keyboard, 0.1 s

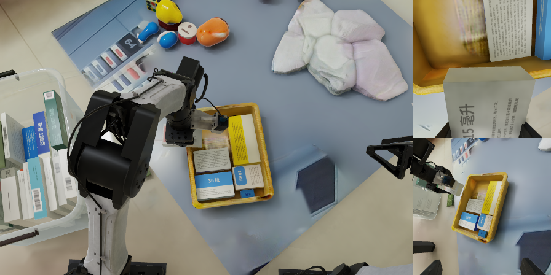R 345 634 210, -68 58 45, 73 57 38, 70. L -57 841 316, 2 100 -2, -4 -2 -100, 56. Camera 971, 0 94 34, 100 -1 0

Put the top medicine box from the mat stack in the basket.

R> x1 L> d21 f4 w12 i1 q1 x3
